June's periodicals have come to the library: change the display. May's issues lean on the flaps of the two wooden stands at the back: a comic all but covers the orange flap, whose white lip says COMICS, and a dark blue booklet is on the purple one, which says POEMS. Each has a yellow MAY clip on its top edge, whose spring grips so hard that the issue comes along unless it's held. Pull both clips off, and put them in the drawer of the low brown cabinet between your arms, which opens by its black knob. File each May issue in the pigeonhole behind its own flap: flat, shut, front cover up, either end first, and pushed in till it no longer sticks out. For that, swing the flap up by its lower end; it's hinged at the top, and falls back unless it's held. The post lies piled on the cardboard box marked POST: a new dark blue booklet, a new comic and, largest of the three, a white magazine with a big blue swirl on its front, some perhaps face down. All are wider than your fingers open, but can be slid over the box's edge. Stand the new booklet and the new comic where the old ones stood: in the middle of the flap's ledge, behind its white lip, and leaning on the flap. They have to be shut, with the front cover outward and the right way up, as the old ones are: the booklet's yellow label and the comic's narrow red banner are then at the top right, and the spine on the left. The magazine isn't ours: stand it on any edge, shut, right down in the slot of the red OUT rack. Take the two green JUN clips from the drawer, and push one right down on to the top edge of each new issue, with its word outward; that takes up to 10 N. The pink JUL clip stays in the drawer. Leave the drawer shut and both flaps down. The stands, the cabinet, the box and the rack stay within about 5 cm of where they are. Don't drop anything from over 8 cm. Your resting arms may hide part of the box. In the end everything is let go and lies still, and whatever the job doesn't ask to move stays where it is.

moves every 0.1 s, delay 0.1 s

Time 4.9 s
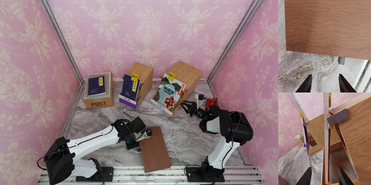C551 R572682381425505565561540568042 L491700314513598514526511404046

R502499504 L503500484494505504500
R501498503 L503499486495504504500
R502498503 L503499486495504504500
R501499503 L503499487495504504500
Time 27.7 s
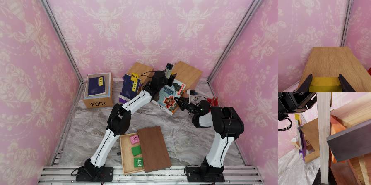C551 R562682391426504567563539568007 L556654416563511577577501437046

R491533486484494502494 L495450494510500491490
R491533486484494502494 L494447493511500491490
R491533486484494501494 L494444493512500490490
R491532486484494501494 L494441493512500490490
R491532486484494501494 L494439493513500489490
R491533486484494502494 L494439493513500489490
R491533486484494502494 L494440493513500489490
R491532486484494501494 L494439493513500489490
R491533486484494501494 L494440493513500489490
R491533486484494501494 L494439493513500489490
R491533486484494501494 L494439493513500489490
R491532486484494501494 L494440493513500489490
R491533486484494501494 L494439493513500489490
R491533486484494501494 L494440493513500489490
R491533486484494501494 L494439493513500489490
R491533486484494501494 L494439493513500489490
R491533486484494501494 L494440493513500489490
R491532486484494501494 L494440493513500489490
R491532486484494501494 L494440493513500489490
R491533486484494501494 L494440493513500489490
R491533486484494502494 L494439493513500489490
R491532486484494501494 L494440493513500490490
R491532486484494501494 L494441493512500490490
R491533486484494502494 L494441493513500489490
R491533486483494502494 L494441493513500489490
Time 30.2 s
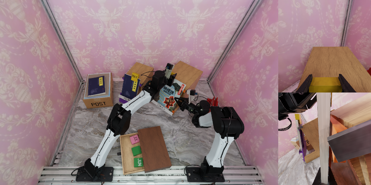C551 R562682391425504567563539568007 L556654416563512577577501437046

R491532486483494502494 L494441493513500489490
R491532486483494502494 L494441493513500489490
R491533486483494502494 L494441493513500489490
R491533486483494502494 L494441493513500489490
R491533486483494502494 L494441493513500489490
R491533486483494502494 L495443494513500489490
R492533487482495502494 L495448495512500490490
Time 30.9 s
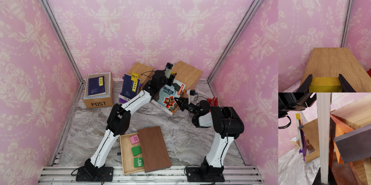C551 R561682391425503566562536569006 L555648415562508578578501437046

R493534488481496503494 L497464497509501492490
R494534488481496503494 L501492502504501497490
R495528490484497503494 L508525509497501503490
R497522493487498502494 L512546514491500508490
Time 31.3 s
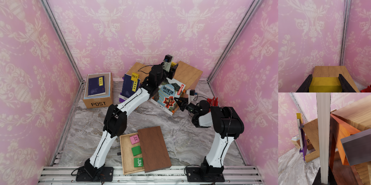C551 R561682391425503566562536569006 L552629412562492578578501437046

R499517496490499502494 L515556517488500510490
R500511498493500502494 L517568520486500512490
R500512498493500502494 L518579521485500513490
R500513497492500502494 L517586521485500513490
